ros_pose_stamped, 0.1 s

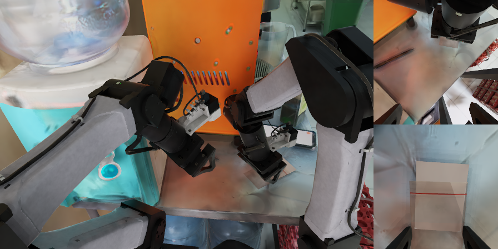R 266 -91 18, 16 -28 -95, -82 -57 3, 66. L 168 76 163, 40 -39 -83, -70 -72 0, 87. Camera -248 6 565, 78 16 -60, 14 -99 -8
right_pose: {position: {x: 0.2661, y: -0.0914, z: 0.0178}, orientation: {x: 0.876, y: -0.453, z: 0.137, w: 0.090}}
right_gripper: {position: 0.0658}
left_pose: {position: {x: 0.1680, y: 0.0756, z: 0.1632}, orientation: {x: 0.886, y: -0.358, z: 0.272, w: 0.110}}
left_gripper: {position: 0.0867}

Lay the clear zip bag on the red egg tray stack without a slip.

right_pose: {position: {x: 0.2728, y: -0.0960, z: 0.0385}, orientation: {x: 0.871, y: -0.458, z: 0.156, w: 0.087}}
right_gripper: {position: 0.0633}
left_pose: {position: {x: 0.1682, y: 0.0755, z: 0.1633}, orientation: {x: 0.886, y: -0.359, z: 0.272, w: 0.110}}
left_gripper: {position: 0.0872}
